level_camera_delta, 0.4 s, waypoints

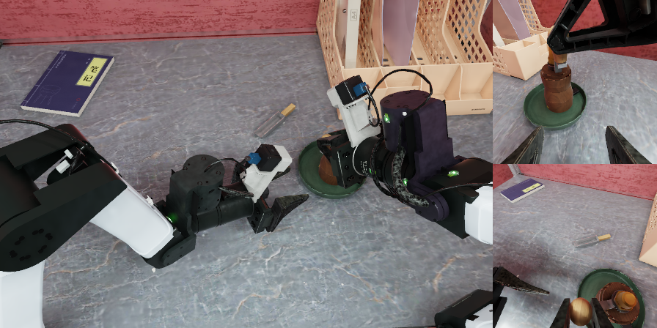R 131 558 422, -48 55 69, 84 6 54, 18. L 76 623 383, 88 20 42, 43 -1 -90, 60. Camera 714, 0 83 56, 100 0 0

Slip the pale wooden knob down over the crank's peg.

R487495510502499502482 L500500500500500500501
